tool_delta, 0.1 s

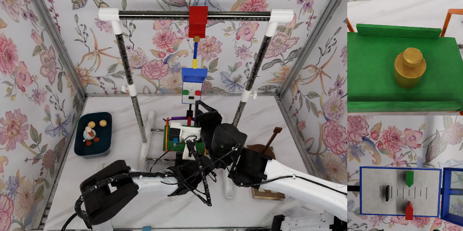R 76 489 429, -26 1 97, -2 -100 1, 40. L 60 773 436, 6 45 89, 100 2 -7, 59. Camera 887, 0 77 64, 100 0 0

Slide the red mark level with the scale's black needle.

R499500502500500500499 L499500500500500500501
